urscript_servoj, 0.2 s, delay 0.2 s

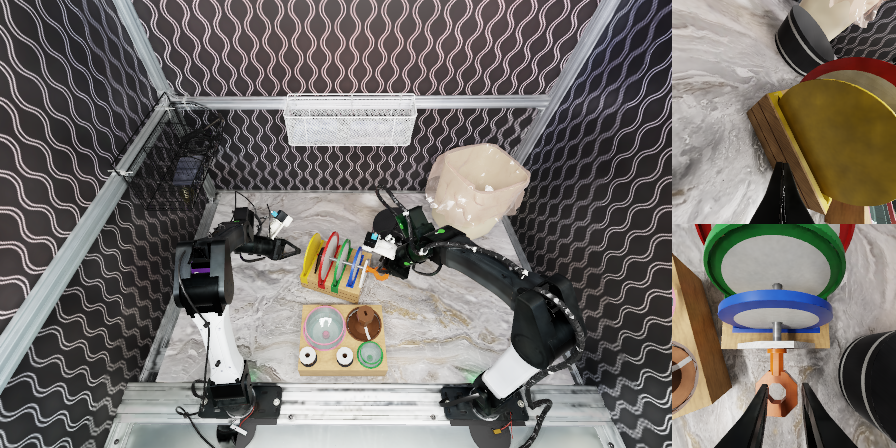R joints 29 96 72 -40 -19 -39, 325 -66 127, 22 50 -84, 94 -32 6, 29. L joints 5 116 76 -38 60 31, 403 192 84, 17 -85 -50, -62 -49 62, 0. Camera -130 56 870, 63 1 -77, 1 -100 -1
servoj([0.5086, 1.6678, 1.2621, -0.6939, -0.3403, -0.6874]) # right
rq_move(174) # right
servoj([0.0917, 2.0244, 1.3274, -0.6668, 1.0453, 0.5392]) # left
rq_move(255) # left

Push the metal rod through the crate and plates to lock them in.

servoj([0.5002, 1.6861, 1.2280, -0.6896, -0.3705, -0.6930]) # right
rq_move(176) # right
servoj([0.0917, 2.0243, 1.3274, -0.6668, 1.0468, 0.5391]) # left
